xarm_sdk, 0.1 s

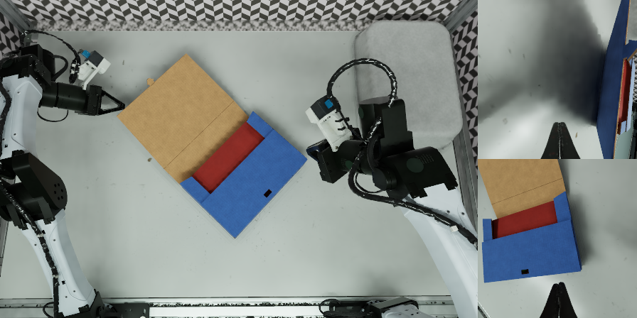R 343 -149 173, 32 49 -81, 57 -78 -25, 0. L 493 290 56, 7 -77 -64, -31 -62 72, 0. Camera 155 7 851, 25 -1 -97, -1 -100 1
right.set_servo_cartesian([343.2, -148.7, 172.5, -162.9, -31.9, 26.8])
right.set_gripper_position(0)
left.set_servo_cartesian([493.5, 289.6, 55.6, 131.6, -16.3, -8.9])
left.set_gripper_position(0)

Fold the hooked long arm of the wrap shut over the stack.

right.set_servo_cartesian([343.0, -148.5, 172.4, -162.9, -31.9, 26.9])
left.set_servo_cartesian([479.3, 274.5, 52.6, 131.2, -15.8, -8.7])
